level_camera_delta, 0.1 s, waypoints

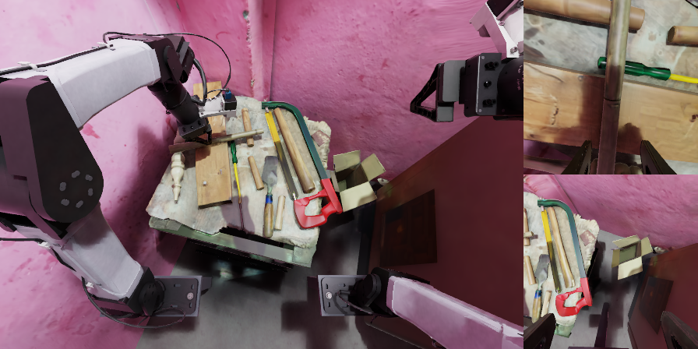R 279 245 222, -3 88 47, 100 2 3, 92. L -147 482 328, 21 98 2, 33 -5 -94, 43. Camera 561, 1 91 40, 100 -1 0

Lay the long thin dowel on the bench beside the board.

L506494510505511498499
